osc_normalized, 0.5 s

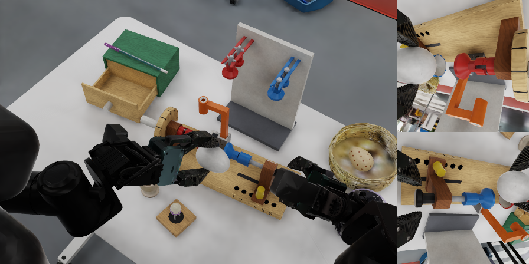R 542 -179 98, 39 63 -67, 81 11 58, 41. L 472 -35 131, 76 -36 -55, 61 8 79, 55. Camera 18 -325 967, 47 34 -81, 59 -81 0

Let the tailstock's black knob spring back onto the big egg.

[0.010, -0.086, 0.001, 0.001, -0.004, 0.006, 0.55, 0.000, 0.000, 0.000, 0.000, 0.000, 0.000, -0.04]
